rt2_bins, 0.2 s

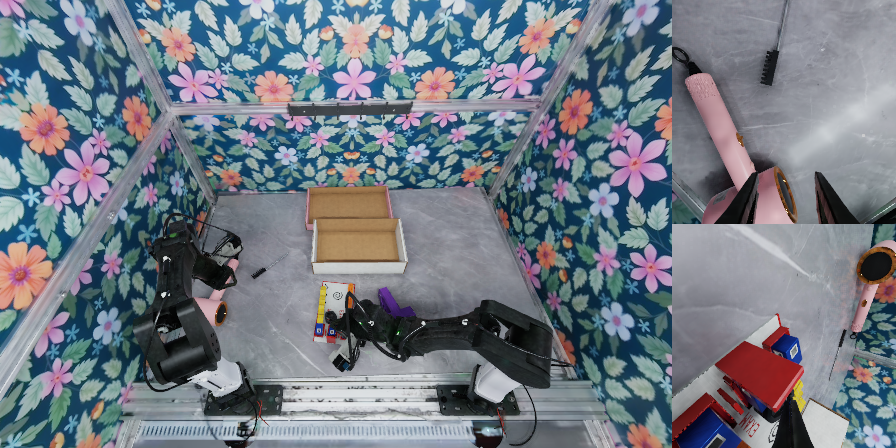R 181 67 52, 30 73 -61, 22 57 79, 0. L 290 377 133, 19 -26 -95, -56 -82 11, 40. Camera -107 50 910, 61 1 -79, 0 -100 -2

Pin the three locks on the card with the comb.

0 128 128 128 128 128 128 255 145 117 128 126 118 112 150
